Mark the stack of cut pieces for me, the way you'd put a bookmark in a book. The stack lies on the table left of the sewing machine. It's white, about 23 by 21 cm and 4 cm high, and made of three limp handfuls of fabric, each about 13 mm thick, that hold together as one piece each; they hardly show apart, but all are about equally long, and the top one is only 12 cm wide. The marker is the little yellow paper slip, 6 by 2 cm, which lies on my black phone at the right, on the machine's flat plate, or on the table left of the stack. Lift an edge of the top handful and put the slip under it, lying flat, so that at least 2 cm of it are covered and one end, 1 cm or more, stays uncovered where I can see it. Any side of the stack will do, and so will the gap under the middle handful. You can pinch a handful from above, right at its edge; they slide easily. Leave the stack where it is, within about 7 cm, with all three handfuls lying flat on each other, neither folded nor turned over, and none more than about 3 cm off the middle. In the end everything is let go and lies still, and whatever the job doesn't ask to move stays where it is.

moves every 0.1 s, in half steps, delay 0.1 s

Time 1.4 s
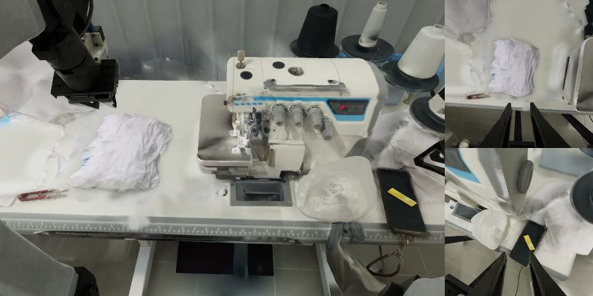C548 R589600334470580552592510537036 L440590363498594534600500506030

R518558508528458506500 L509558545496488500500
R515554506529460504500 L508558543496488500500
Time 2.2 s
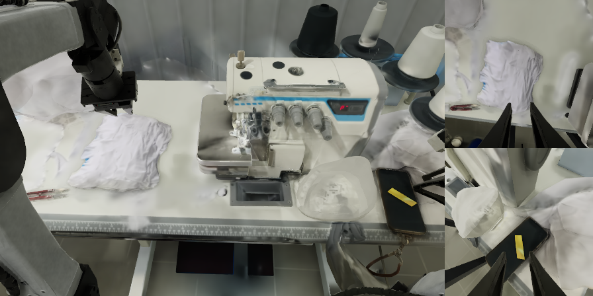C548 R596619333453571552578505563036 L442603372496595530599500513030

R505508509515486506500 L504522515497494501500
R501502507514490508500 L502516516
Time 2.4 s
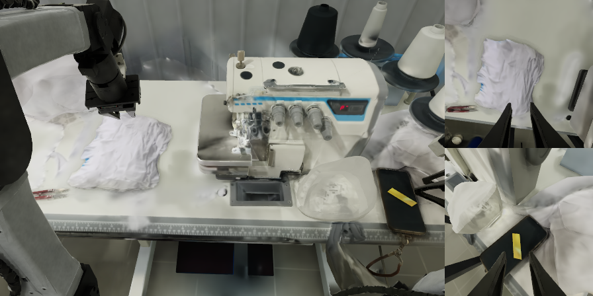C548 R597621334451570552575504566036 L442606373496596528599500514030

R500500504511492509500 L503514514
R498500504511492509500 L503514514
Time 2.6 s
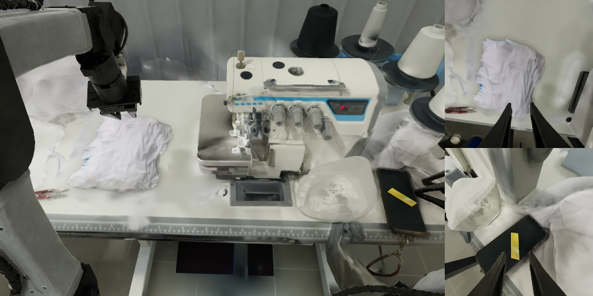C548 R598623334450569552573502568036 L443607374496596528599500515030

R498502504509492510500 L503514514499496502500
R495498502508494512500 L503512512
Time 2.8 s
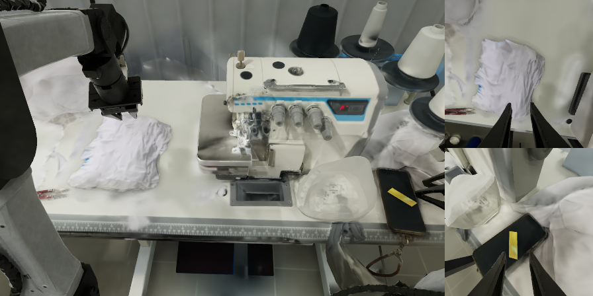C548 R599624334449569552572500569036 L443608375496596528599500515030

R493492501506496511500 L502508510
R489488500505500513500 L500502509
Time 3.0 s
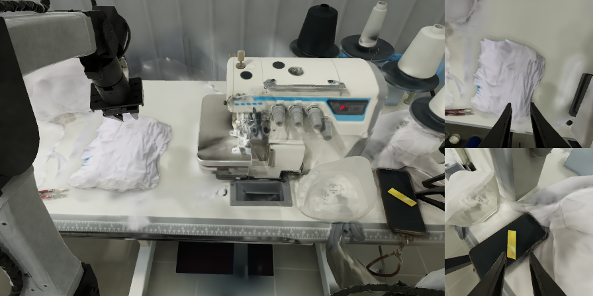C548 R600625334449568552571500571036 L443609375495596527599500516030

R488486502505500513500 L500498509
R488486502503502512500 L501498507
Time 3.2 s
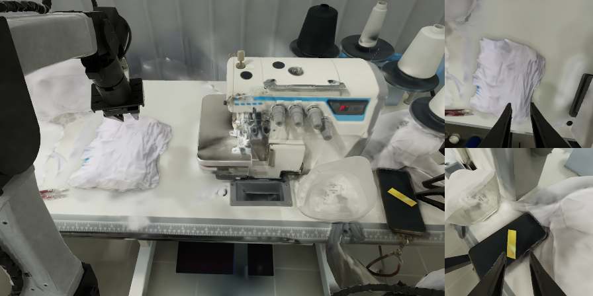C548 R600625334448568552570499571036 L443610375495596527599500516030

R488486502503502512500 L501498507
R488488502502502512500 L500498504
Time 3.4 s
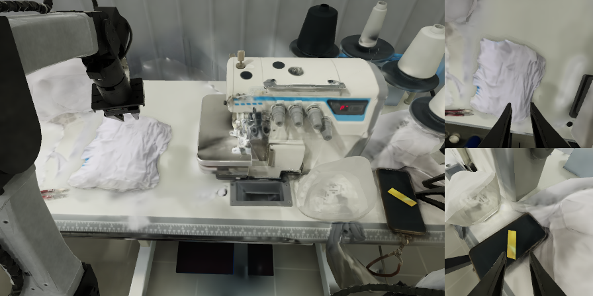C548 R600625334448567552570499571036 L443610376495596527599501517030

R491492500500500509500
R494496499
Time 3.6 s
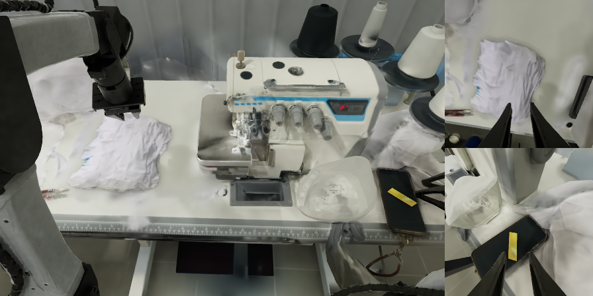C548 R599624334446566553571501571036 L443609376494596528599501517030

hold
hold
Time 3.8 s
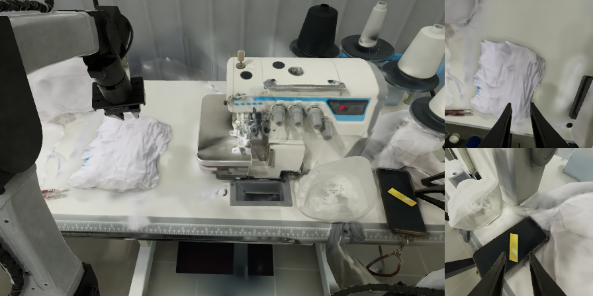C548 R598624334445565553570502571036 L443609376494596528599501517030

hold
hold
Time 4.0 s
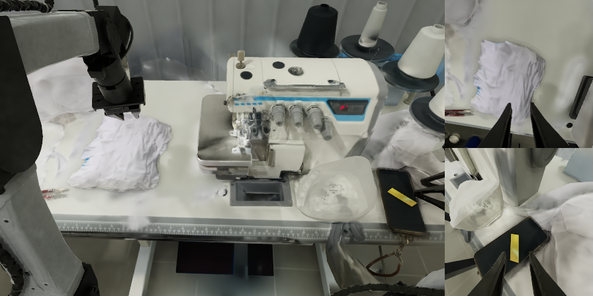C548 R598623334445564553570502571036 L443609376494596528599501517030

hold
R495514496 L507526509
R491526492 L514550519
R488530488 L515558520500502500500
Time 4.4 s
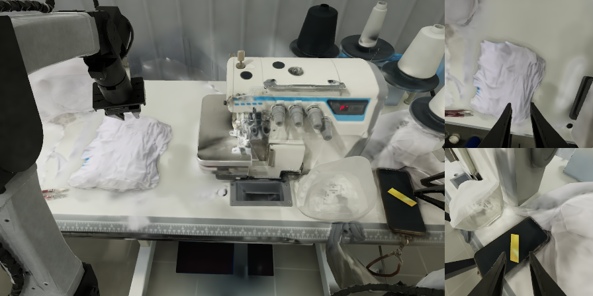C548 R598624334444564553570502571036 L443610377494596528599501517030

R489536491 L511564509
R497534497 L504558500
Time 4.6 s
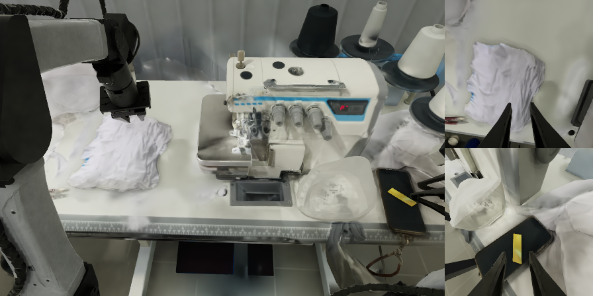C548 R597625333444564553570503571036 L445615379494596528599501516030

R501534498 L500552496
R501530498 L500548496
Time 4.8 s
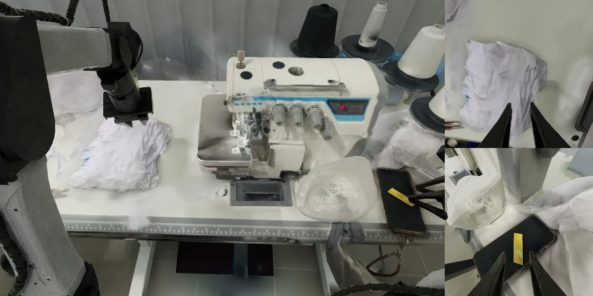C548 R597627333444564553570503571036 L445619379495596528599501516030

R499526497 L500542496
R499522497 L500536496
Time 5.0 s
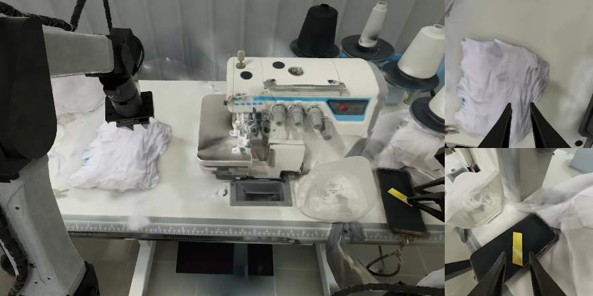C548 R597629333444564553570503571036 L445621379495596528599501516030

R497522497 L499534493
R497520497 L500532491
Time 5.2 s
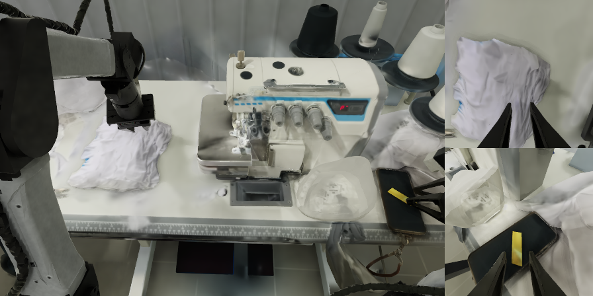C548 R597630333444564553570503571036 L445623380495596529599501516030

R495520496 L498534488
R497520497 L498534488
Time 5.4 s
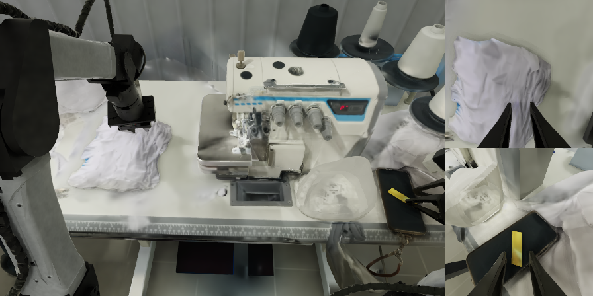C548 R597631333444564553570503571036 L445624380495595529599501516030

R495518496 L499530487
R497516497 L499522487
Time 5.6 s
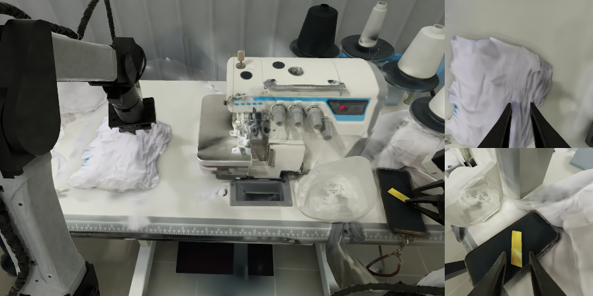C548 R597631333444564553570502571036 L445626380495595529599501516030

R495512496 L499518487
R495512496 L499516487
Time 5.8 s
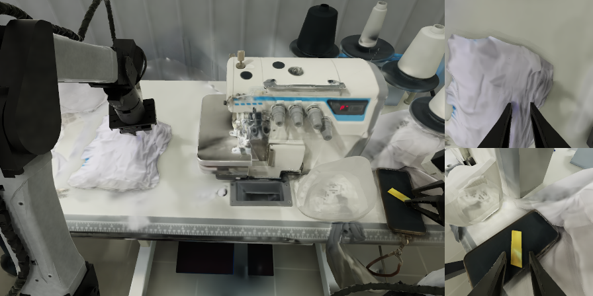C548 R597632333445564553570502571036 L445626380495595529599501516030

R495510496 L499516487
R495510496 L500516485494500499500
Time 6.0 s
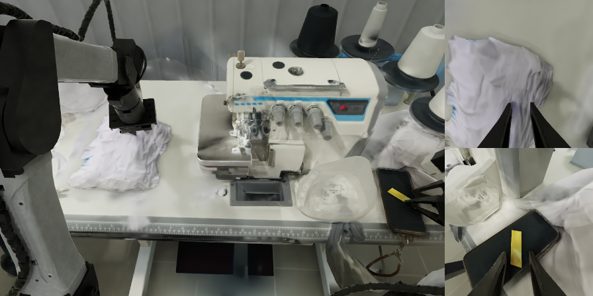C548 R597632333445564553570502571036 L445627380495595530599501516030

R497508497 L499514487
R499506497 L499512487
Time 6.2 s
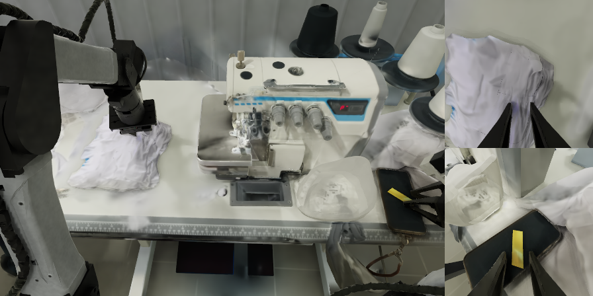C548 R596632333444564553570502571036 L445627380495595530599501516030

R501504498 L498510488
R501504498 L498510488
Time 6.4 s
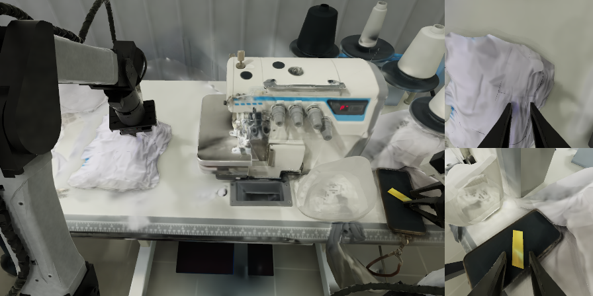C548 R596632333445564553570502571036 L445627380495595530599501516030

R501504498 L500508489
R501504498 L500508489
R501504498 L500506491
R501504498 L500506491
R501504498 L499506493
R501504498 L501504494
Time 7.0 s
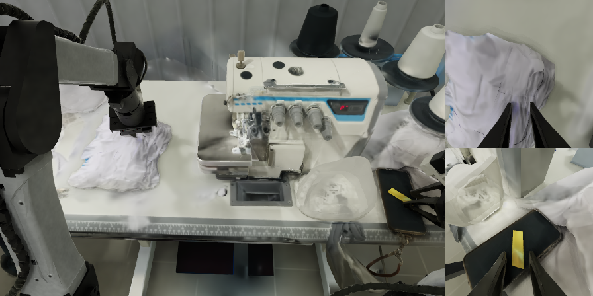C548 R596632333445564553570502571036 L445628380495596529599501516030

R501504498 L501504494
L502502494
R501504498 L500502496
R501504498 L500502496
L500502496
L500502496
L500502496
L500502496
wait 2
R501506498500502500473 L501502498499500502470
R502508496500502500473 L501502498499500502470
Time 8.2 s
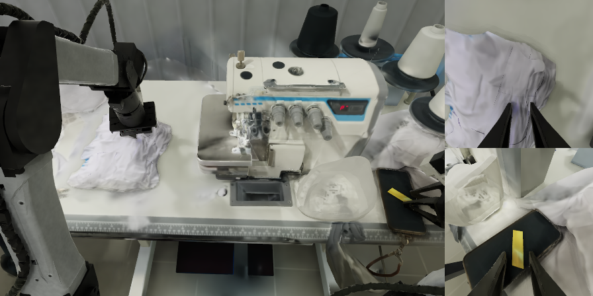C548 R597632333445564554571502571030 L445628379494596528599501516021

R500508496498500499485 L504502502500500500488
R502506496496500498494 L502496505503500499492
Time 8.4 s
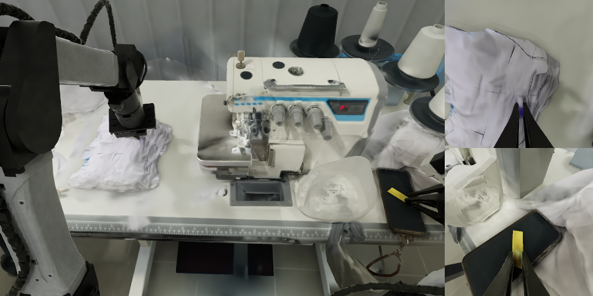C548 R596632333445563555571501570015 L445629378494596527599502516008

R502506496496500498494 L501496507504500500492
R502506496496500498494 L501496507504500500492
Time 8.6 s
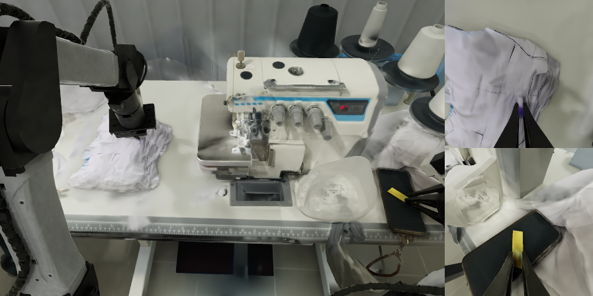C548 R596632333445563555571501570015 L445629378494596527599502516008

R502476496 L499484508500500485492
R502446496 L497472507497500471492
R497418492 L499466508497502462492
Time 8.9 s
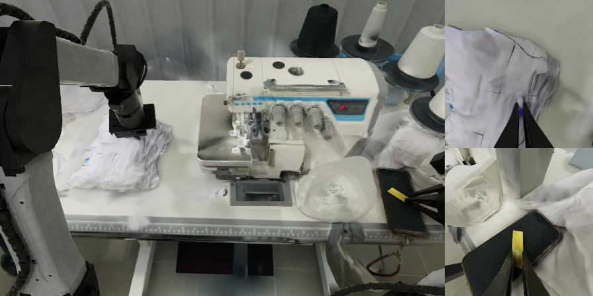C548 R596632333445563554571502570015 L445629378496596526599500516008

R492392488 L495462511498502460492
R488374488502504501490 L495458517501504463492
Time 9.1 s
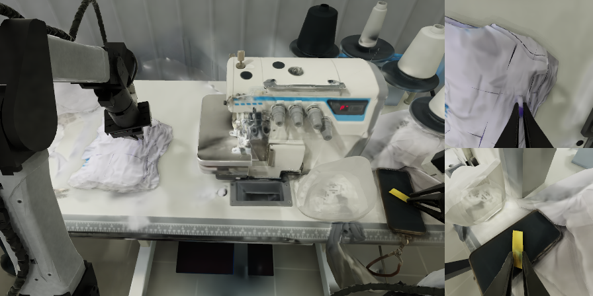C548 R596629332445565552570502571015 L444628377505597522598491518008

R487400490 L501460522506504472492
R462418488502504505490 L500458526507504473492
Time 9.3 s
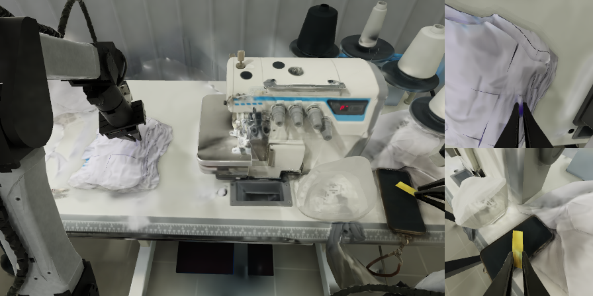C548 R596622331447566553571500571015 L443627376513597519597483520008

R436434487501504507490 L494456528508504471492
R414432487501504507490 L490452533508504466492
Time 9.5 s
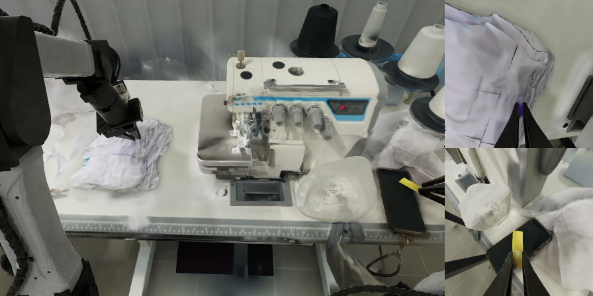C548 R595618330447566553571500570015 L443626376519597517595478520008

R431442494501504507490 L491456531511504474492
R429454498501506507490 L492460529511504474492
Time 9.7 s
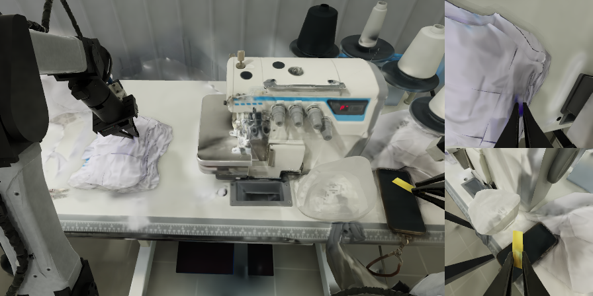C548 R589615328448567553571500570015 L442625376526595516593471522008

R422466499502508510490 L493462527511506474492
R405468498503508508490 L488462532512504468492
